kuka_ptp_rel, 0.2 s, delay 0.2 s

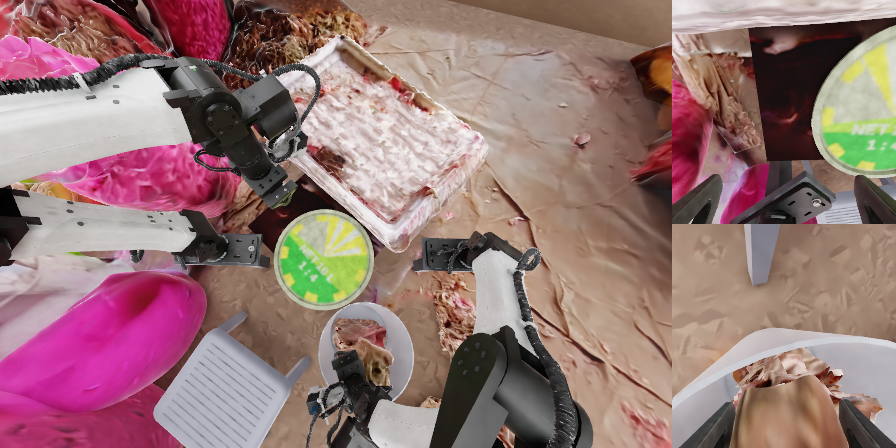R joints 143 141 78 -20 19 32, -298 -10 216, 11 34 -93, 93 30 21, 73. L joints -49 72 52 -68 0 -5, 129 159 451, 1 -2 -100, -70 -71 1, 94. Camera -82 1 896, 27 2 -96, 3 -100 -2

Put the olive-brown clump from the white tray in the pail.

R: PTP_REL {A1 0.00, A2 -0.14, A3 -0.11, A4 0.01, A5 0.00, A6 0.00}
R: GRIP(65.3)
